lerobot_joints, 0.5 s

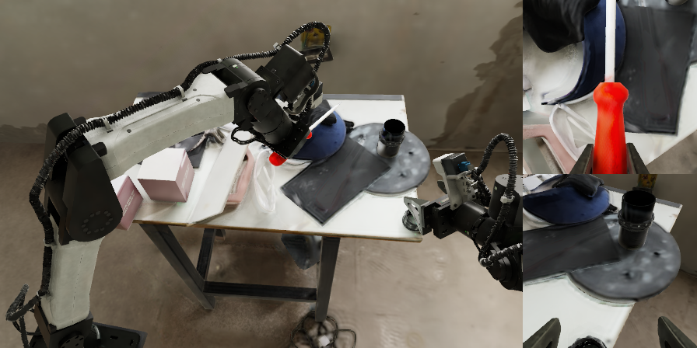R joints 8 93 26 36 -24 -13, 369 -238 71, 72 52 -46, 58 -82 -1, 78. L joints -40 124 115 -56 -4 -6, 404 33 140, 36 -21 -91, -54 -84 -2, 25. Camera -58 -43 710, 55 17 -82, 18 -98 -9
{"right_j1.pos": 7.8, "right_j2.pos": 93.0, "right_j3.pos": 26.4, "right_j4.pos": 35.9, "right_j5.pos": -24.4, "right_j6.pos": -13.0, "right_grip.pos": 83, "left_j1.pos": -39.9, "left_j2.pos": 124.2, "left_j3.pos": 114.9, "left_j4.pos": -56.5, "left_j5.pos": -3.8, "left_j6.pos": -6.2, "left_grip.pos": 27}

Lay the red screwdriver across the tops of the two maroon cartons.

{"right_j1.pos": 13.7, "right_j2.pos": 76.7, "right_j3.pos": 18.5, "right_j4.pos": 24.6, "right_j5.pos": -12.3, "right_j6.pos": -7.9, "right_grip.pos": 78, "left_j1.pos": -32.3, "left_j2.pos": 107.8, "left_j3.pos": 95.0, "left_j4.pos": -50.8, "left_j5.pos": 2.2, "left_j6.pos": 4.9, "left_grip.pos": 16}
